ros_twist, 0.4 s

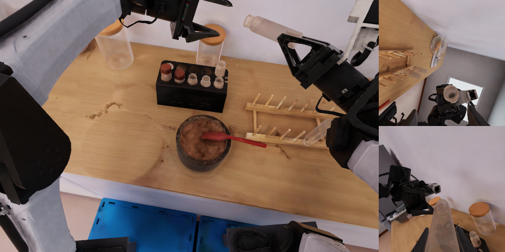R 354 -213 303, 80 59 11, 57 -69 -45, 29. L 430 -98 294, 0 -96 -29, 23 -28 93, 54. Camera 52 0 556, 46 -7 -89, -7 -100 4

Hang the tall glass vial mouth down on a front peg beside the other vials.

right_twist: {linear: {x: 0.046, y: -0.064, z: -0.046}, angular: {x: -0.10, y: 0.42, z: -0.49}}
right_gripper: {position: 0.023}
left_twist: {linear: {x: 0.030, y: -0.018, z: -0.066}, angular: {x: 0.26, y: -0.68, z: -0.05}}
left_gripper: {position: 0.054}
